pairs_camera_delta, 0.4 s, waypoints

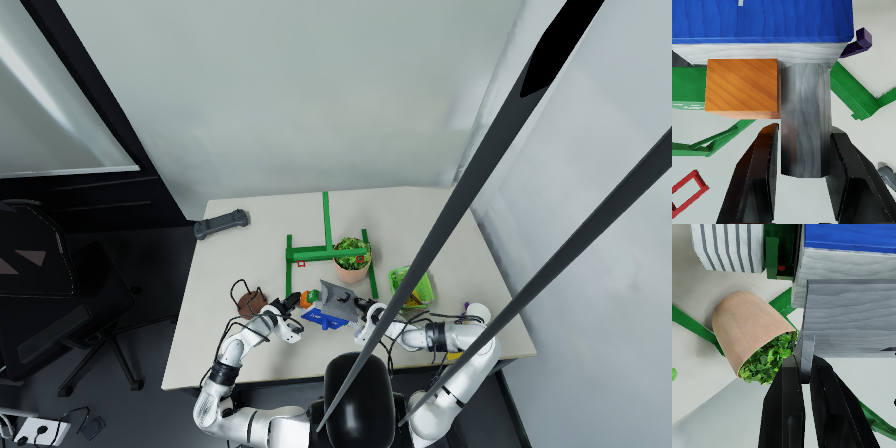R 65 220 880, -46 -14 88, -80 -37 -48, 5. L -116 209 868, 46 -32 83, -63 54 56, 24. Camera 1023, -1 -62 -78

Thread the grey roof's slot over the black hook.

R: position x=-2 y=+5 z=-5 rotation rx=-2.5 ry=+1.4 rz=+2.2 grip=-5 | L: position x=+0 y=+0 z=+0 rotation rx=+0.0 ry=+0.0 rz=+0.1 grip=-24
